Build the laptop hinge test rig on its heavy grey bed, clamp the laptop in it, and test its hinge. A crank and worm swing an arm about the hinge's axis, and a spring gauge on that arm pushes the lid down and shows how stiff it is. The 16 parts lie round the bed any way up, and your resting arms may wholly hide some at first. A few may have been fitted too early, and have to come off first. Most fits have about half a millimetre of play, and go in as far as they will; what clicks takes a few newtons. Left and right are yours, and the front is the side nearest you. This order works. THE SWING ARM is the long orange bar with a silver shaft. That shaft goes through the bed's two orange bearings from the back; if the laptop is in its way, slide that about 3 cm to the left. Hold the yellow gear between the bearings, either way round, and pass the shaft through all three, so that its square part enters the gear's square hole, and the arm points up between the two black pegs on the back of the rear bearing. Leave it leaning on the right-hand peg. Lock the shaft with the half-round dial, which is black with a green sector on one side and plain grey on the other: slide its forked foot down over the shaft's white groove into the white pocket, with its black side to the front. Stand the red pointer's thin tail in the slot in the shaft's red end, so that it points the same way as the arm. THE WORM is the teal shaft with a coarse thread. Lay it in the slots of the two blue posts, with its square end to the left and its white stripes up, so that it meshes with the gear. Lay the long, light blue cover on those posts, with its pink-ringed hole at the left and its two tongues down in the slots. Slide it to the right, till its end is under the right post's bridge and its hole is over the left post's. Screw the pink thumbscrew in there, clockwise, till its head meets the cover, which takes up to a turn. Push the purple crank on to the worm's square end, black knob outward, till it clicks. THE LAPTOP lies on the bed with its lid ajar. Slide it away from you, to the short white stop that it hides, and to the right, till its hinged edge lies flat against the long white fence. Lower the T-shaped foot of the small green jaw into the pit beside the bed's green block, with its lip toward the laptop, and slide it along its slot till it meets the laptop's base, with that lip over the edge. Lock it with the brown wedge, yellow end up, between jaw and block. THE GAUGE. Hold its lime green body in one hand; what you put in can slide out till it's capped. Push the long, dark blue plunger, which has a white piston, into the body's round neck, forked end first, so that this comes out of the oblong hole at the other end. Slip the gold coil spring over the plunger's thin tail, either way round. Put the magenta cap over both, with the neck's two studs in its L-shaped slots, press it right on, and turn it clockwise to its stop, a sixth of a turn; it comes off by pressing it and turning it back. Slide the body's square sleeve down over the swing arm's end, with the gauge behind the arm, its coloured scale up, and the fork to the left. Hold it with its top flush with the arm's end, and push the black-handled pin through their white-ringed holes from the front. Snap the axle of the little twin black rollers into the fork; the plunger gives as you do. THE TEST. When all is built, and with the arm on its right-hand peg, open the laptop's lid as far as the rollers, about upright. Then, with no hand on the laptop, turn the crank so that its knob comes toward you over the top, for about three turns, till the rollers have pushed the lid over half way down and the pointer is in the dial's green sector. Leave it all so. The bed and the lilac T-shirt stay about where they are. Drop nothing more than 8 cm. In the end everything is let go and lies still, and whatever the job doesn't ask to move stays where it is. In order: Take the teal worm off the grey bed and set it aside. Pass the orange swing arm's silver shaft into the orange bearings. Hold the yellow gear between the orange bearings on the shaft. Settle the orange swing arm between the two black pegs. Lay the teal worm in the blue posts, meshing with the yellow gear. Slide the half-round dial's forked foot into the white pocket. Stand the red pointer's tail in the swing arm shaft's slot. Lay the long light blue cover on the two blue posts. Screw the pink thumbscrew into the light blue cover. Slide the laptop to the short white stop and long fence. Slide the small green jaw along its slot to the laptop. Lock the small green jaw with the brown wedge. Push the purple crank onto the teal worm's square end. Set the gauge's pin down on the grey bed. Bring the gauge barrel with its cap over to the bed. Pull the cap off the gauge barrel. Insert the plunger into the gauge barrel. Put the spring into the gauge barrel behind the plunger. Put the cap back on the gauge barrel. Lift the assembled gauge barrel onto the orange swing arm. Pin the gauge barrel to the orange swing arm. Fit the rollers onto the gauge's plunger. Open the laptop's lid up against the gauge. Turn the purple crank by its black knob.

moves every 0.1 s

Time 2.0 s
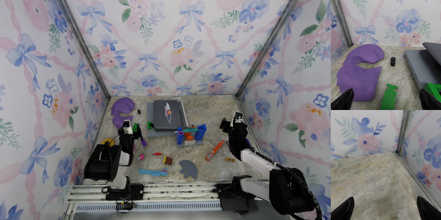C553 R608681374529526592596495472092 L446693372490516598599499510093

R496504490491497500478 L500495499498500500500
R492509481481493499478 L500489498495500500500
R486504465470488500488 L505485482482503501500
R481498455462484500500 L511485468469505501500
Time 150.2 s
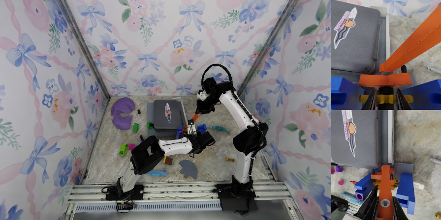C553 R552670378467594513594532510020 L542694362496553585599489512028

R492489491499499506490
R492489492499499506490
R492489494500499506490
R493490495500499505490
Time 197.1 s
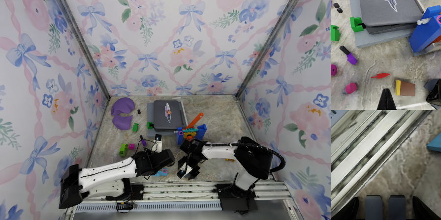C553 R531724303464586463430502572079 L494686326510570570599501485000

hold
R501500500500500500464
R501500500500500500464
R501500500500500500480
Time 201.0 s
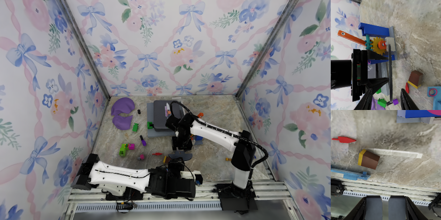C553 R522690325490598484599512507055 L523671304538559571495578438040

R500496507503501499490 L502499499
R501498505
R501500502
hold
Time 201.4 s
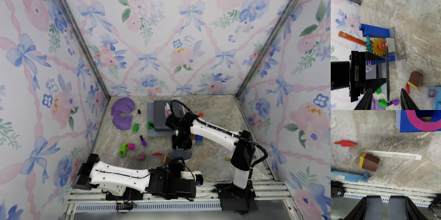C553 R522690327490599486599511507055 L523671304538559571495579438040

hold
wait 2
L501502504
L502504507
L504508511499499499500
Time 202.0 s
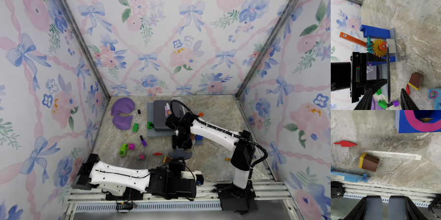C553 R522690327490599486599511507055 L524670305539558572496579439040

L505513513
L504515510
L505517507498502502500
L505517506498502502500
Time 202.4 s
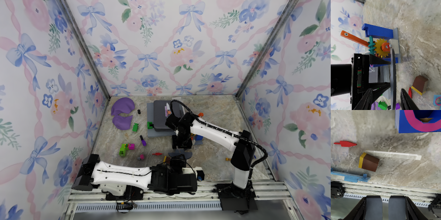C553 R522690327490599486599511507055 L525672309538556573499580439040

L505517506498502502500
L504516504498502502500
L504516503497503502500
L503515504497503501500
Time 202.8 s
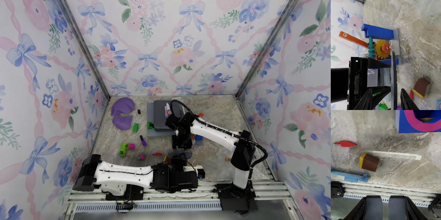C553 R522690327490599486599511507055 L527673311539556573499580440040

L503516504497502502500
L503515503497502502500
L503514502497502502500
L501513501497502501500
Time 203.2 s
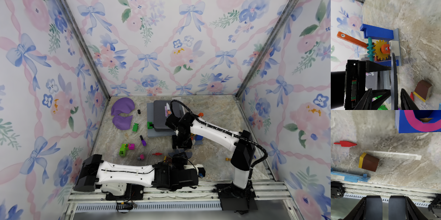C553 R522690327490599486599511507055 L528675312538556573499580440040

L500512500497502501500
L499512499497502502500
L499511499497502502500
L499511499497502502500
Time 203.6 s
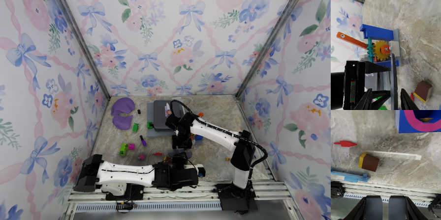C553 R522690327490599486599511507055 L528675313539556573498580440040

L499511499497502502500
L499509498498502501500
L499505498
L500502499
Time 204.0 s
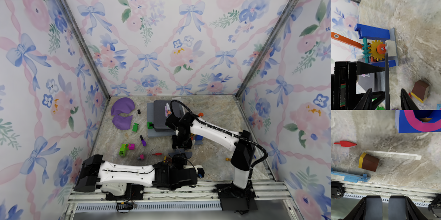C553 R522690327490599486599511507055 L527678312539558571496578438040

hold
L500498500
L499498500
L499498501
L499498501
L499498501
L499498500
hold
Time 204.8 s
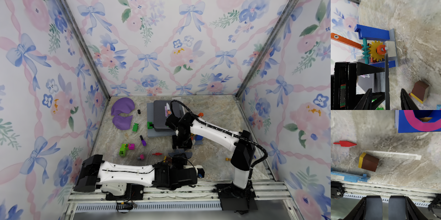C553 R522690327490599486599511507055 L528678312539558571496578438040

hold
hold
hold
L499500500500499501460
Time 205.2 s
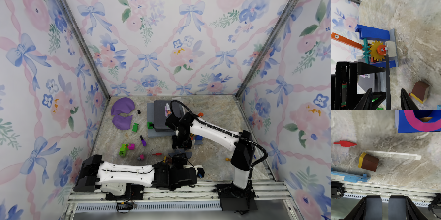C553 R522690327490599486599511507055 L528678312540558571496578438030

L499500500500499501460
L499500500500499501480
L500499501501500501496
hold
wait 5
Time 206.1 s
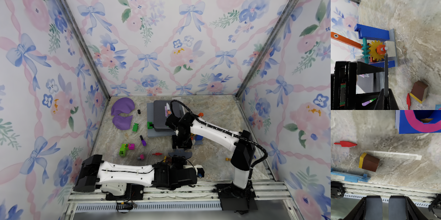C553 R522690327490599486599511506055 L527678312540559571497578437005

R501500500500500500514
R501500500500500500514
R501500500500500500511
L502499500
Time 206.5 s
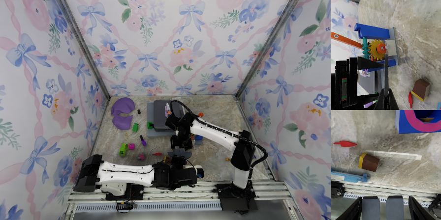C553 R522690327490599486599511506068 L527678312539559571495578438005

L502499500
hold
hold
hold
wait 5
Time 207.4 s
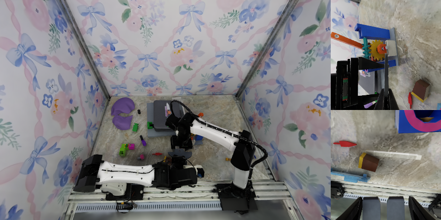C553 R522690327490599486599511506068 L527678312539558571496578438005

hold
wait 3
R501494500
R502489500
R504480502501500500500
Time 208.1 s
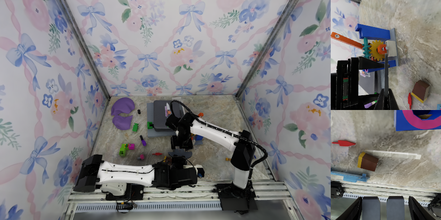C553 R523690327491599485599510506068 L527678312539558571496578438005

R505472505503500501500
R511470505511499504500
R518474503517498506500
R526479500521499507500
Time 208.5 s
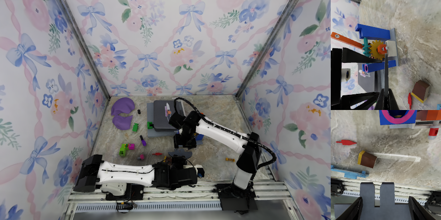C553 R527683326488599492599512507068 L527678312539558571496578438005

R524482503524499509500
R520488506523500509500
R515492508523500509500
R511493508522500508500
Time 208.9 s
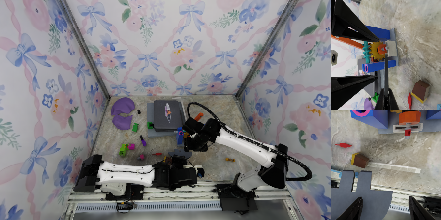C553 R538681324482598509598517509068 L527678312539558571496578438005

R509492508521500508500
R508490509521500509500
R508489509521501509500
R511489508522501509500
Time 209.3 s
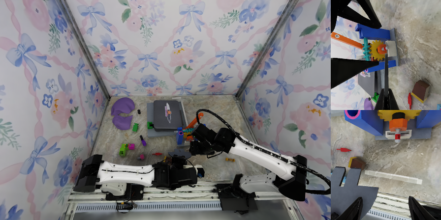C553 R545681322476594524597522512068 L527678312539558571496578438005

R512487508523502510500
R521486508528503513500
R528484507534505515500
R537485502543502518500 L505490504495500493495
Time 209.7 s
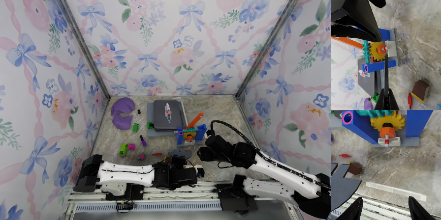C553 R555682319467583544594529517068 L528678312539559571496578437005

R540483499551499519500 L510480508490500487495
R514491499547489510500 L515467515486500479496
R488495500542482499500 L520455517484501473496
R469499503532483489500 L526457522479503473496
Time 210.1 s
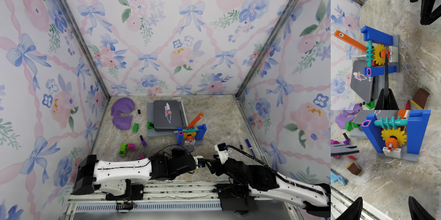C553 R561687314450559563585523547068 L530671319546560565510569428005

R466499504527486488500 L532463525475506476496
R471492507521492492500 L534479529471508484496
R476491506517495496500 L534496528469509491496
R483486506512499502500 L528512518470510498496
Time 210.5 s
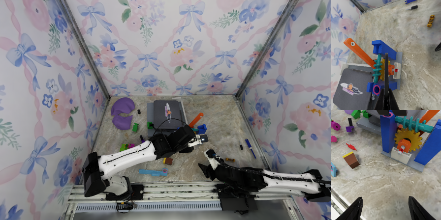C553 R554692313449557565579501561068 L538663334557565550522547414005

R488484506509501505500 L520520509471510502496
R491483507507503507500 L514521502473509505495
R493485506505503507500 L511519500475508505495
R493486505505502506500 L508519498478506506496
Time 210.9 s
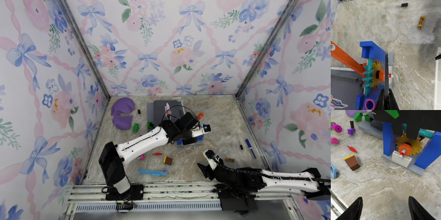C553 R553691313449554567579499561068 L544669340556577530517526405005

R494487505504502506500 L504519497480505506496
R494489504503502505500 L503518496482504506495
R496492503502502504500 L502517498483503506495
R497495502 L501515501484503505495
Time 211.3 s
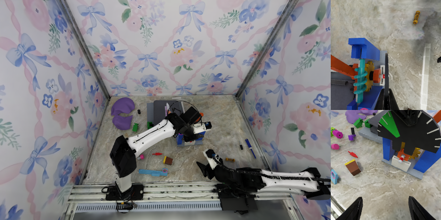C553 R552688314448550569580500560068 L546674343552584518514512402005

R498497501 L501515503485502504495
R499498500 L499513503488502503495
L498512503490503503495
L498509502493503502495
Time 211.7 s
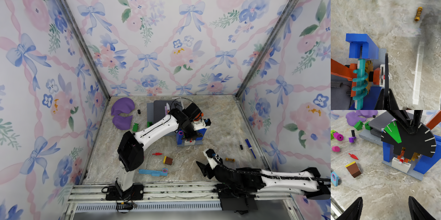C553 R552688314448549570580500560068 L546678347549587511516503401005

L498507503495503501495
L497506502496504500496
L498504501497504500495
L499503500497504500495
